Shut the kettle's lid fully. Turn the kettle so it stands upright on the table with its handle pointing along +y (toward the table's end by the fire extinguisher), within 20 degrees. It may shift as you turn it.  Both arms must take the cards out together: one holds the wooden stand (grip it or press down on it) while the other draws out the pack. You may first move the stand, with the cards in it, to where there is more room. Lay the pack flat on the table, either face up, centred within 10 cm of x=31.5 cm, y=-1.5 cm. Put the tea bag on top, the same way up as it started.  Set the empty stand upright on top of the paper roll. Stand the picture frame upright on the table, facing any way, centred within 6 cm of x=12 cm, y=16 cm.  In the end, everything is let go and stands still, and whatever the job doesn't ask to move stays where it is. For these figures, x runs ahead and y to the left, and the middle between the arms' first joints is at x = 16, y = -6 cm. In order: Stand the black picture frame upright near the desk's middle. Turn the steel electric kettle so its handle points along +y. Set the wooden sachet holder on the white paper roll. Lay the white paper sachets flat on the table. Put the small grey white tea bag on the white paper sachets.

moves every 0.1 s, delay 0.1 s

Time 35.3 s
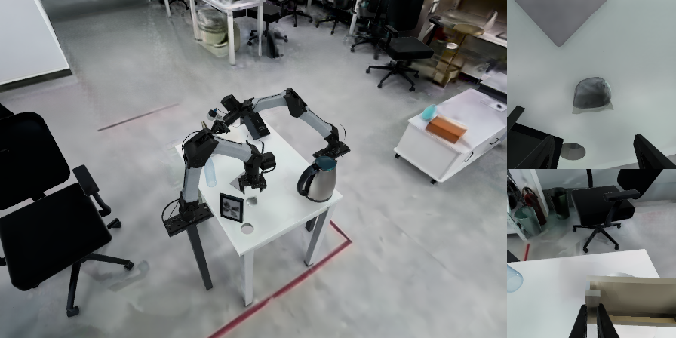C547 R442737538422552464458501591011 L499759456499600500598501518077

hold
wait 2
R499511500 L500518502
R498521501 L500536503
R498525501 L500546503
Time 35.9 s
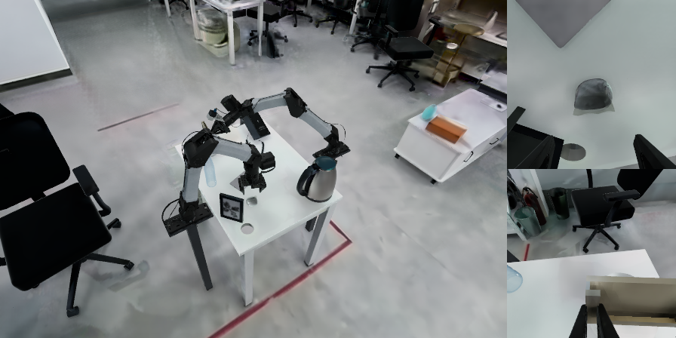C547 R442738538422551464458501591011 L498761456499600499598501518077

R498526501 L503549504
R498523500 L507539504
R499521500 L509529505501502497500
R499521500 L508518504501502497500
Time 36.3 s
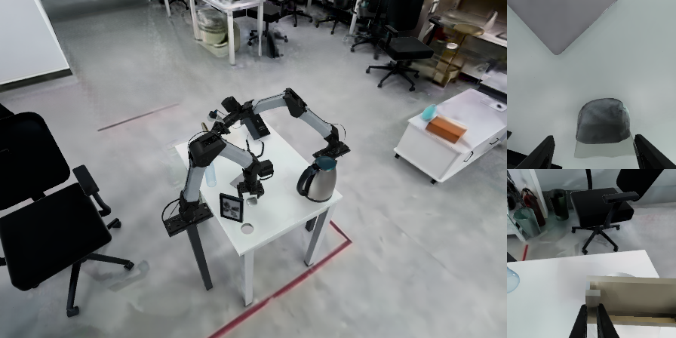C547 R441739538421550464458499591011 L497773456497600499598503519077

R500522500500500497491 L506513503
R500523499500500496491 L503511501
R500523500500500496491 L501510500
R501522500500500496519 L500510499
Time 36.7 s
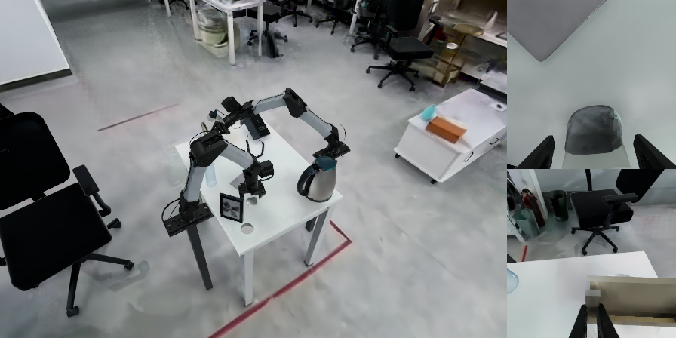C547 R441740538421550464458500591011 L498774457500600500598500519077

R501518501500500497519 L499511499
R501509500500500499515 L499510499499501501460
R501504500 L500506499500501500460
R510498504 L501502500500500500476
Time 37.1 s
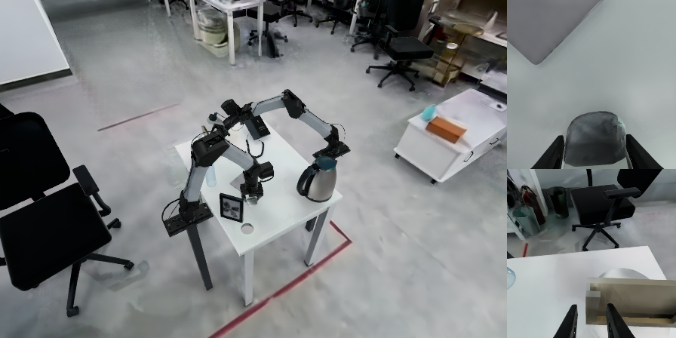C547 R441744538422551464458500591029 L498776457499600499598501518044

R519492508 L501501500500500500491
R527477510 L501488500500500500491
R529451515 L501475500500500500491
R528431517501500505500 L495475522
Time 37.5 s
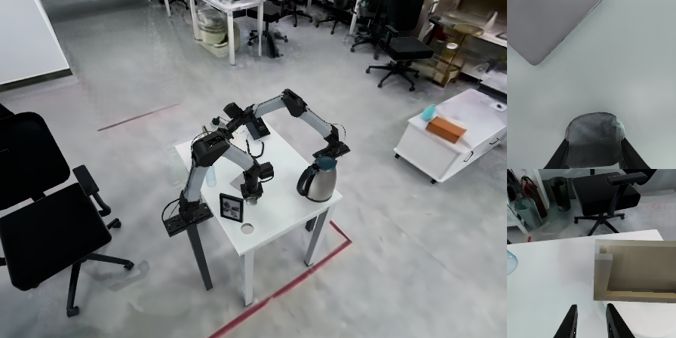C547 R447750539425556464458504591029 L498776457498600499598502518044

R528423516501500506500 L489476544
R521441510501499505500 L483481562
R515464503 L480485565
R510486499 L480491561500505501490
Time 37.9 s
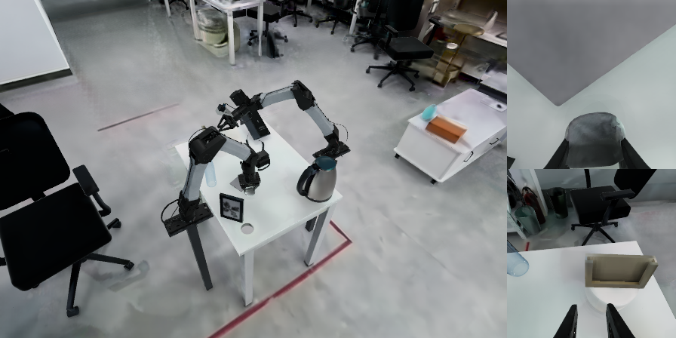C547 R453732544421551465459500591029 L494771472500600500598500522044

R509496498499499497500 L480495559499506502490
R507494498 L484503544498506502490
R506490499 L488510531499505502490
R504489499 L494513512498505502490
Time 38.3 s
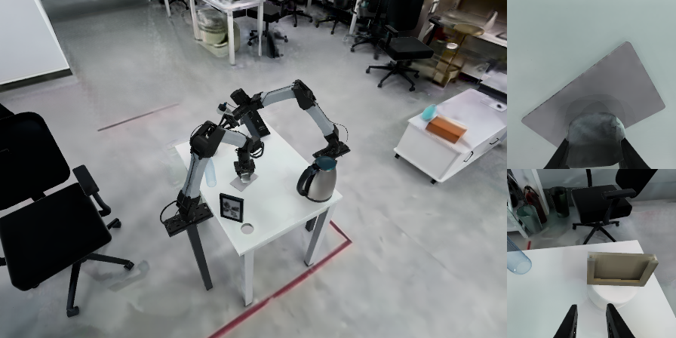C547 R454733544423553464459501591029 L488772493500600500598500522044

R503487500 L499512504499504501490
R502487500 L504504503501503499490
R500488501 L506499503502502499490
R500493501 L506499503
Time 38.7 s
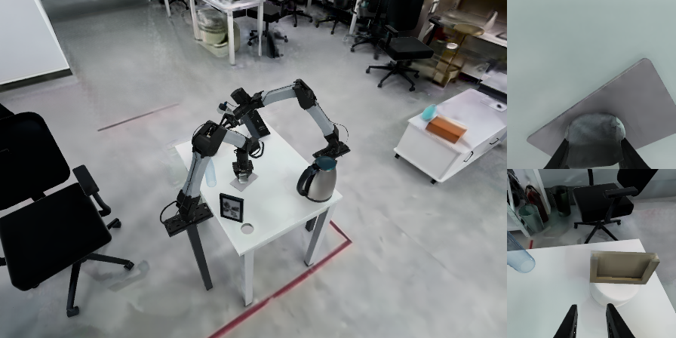C547 R455730543423552464458501591029 L486775493498600498598502519044

L506499503
R499502501 L505499503
R499502501 L505499503
R499502501 L505500503501501499532
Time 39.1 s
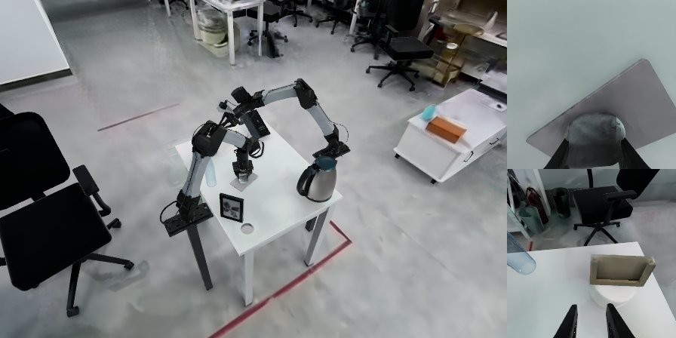C547 R455729544423552464458501591029 L486775493498600498598502519044

R499502501 L504500503501501499532
R499502501 L503500502501501499522
R499502501
R499502500 L500482500
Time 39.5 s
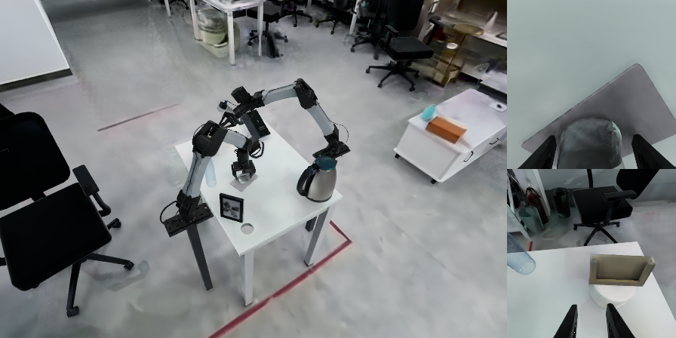C547 R455729544423552464458501591029 L487776494499600499598501518074

R499502500 L500466499
L495451494
L490440487
L480434475
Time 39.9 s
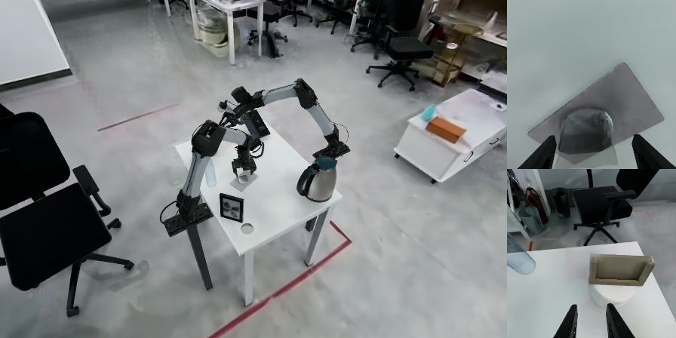C547 R455729544423552464458501591029 L487767494500600500598500518074

L473434467
L477455472
L481478477496500503500
L487496483495500504500
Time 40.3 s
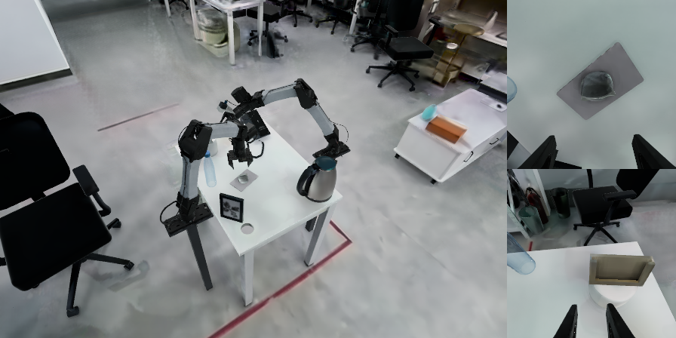C547 R455729544423552464458501591029 L484750489502600503598497518074

L490501487496500504500
L491501489497500503500
L492501490497500502500
L494500492
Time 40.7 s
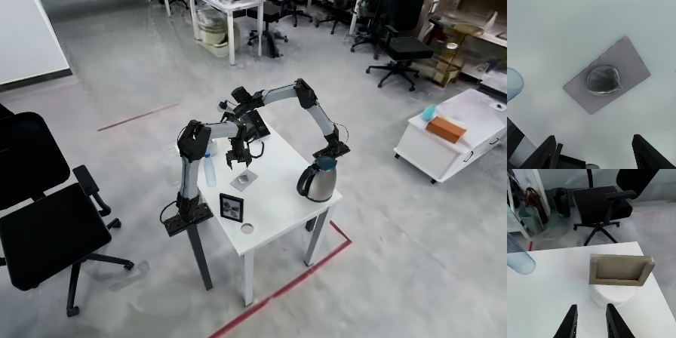C547 R455729544423552464458501591029 L482751487500600499598500518074

L497497496
L499496499
L500496500
L501497500
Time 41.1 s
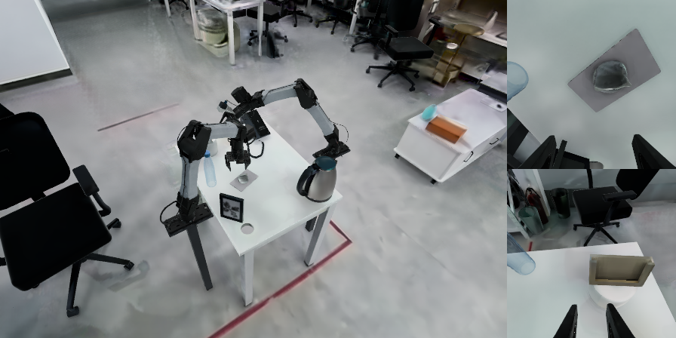C547 R455729544422552464458501591029 L481751486499600498598502518074

L501498500
hold
hold
hold
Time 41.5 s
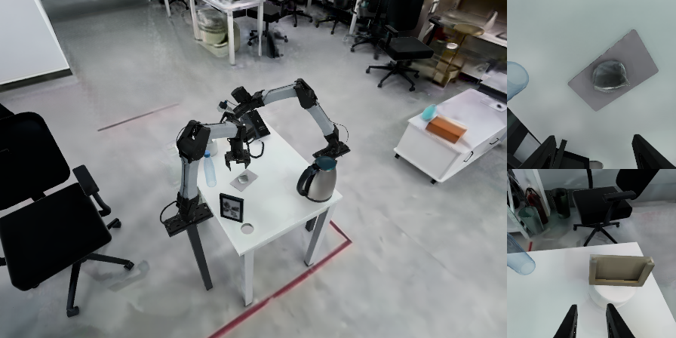C547 R455729544422552464458501591029 L481750486499600499598501518074

hold
hold
hold
hold
hold
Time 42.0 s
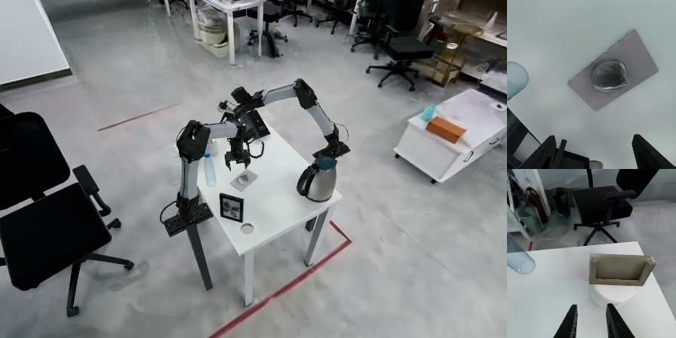C547 R455730544423552464458501591029 L481750486499600499598501518074

hold
hold
hold
hold
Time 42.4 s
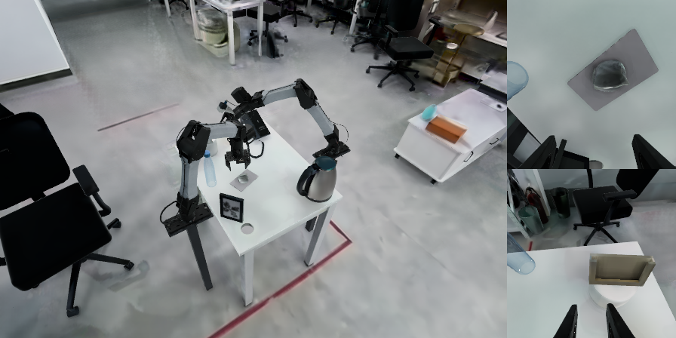C547 R455730544423552464458501591029 L481750486499600499598501518074

hold
hold
hold
hold
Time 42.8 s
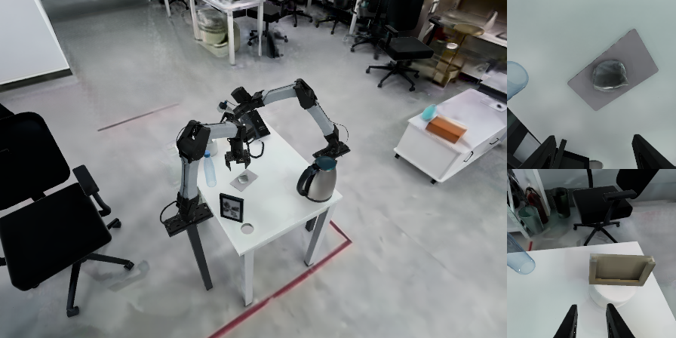C547 R455730544423552464458501591029 L481750486499600499598501518074

done
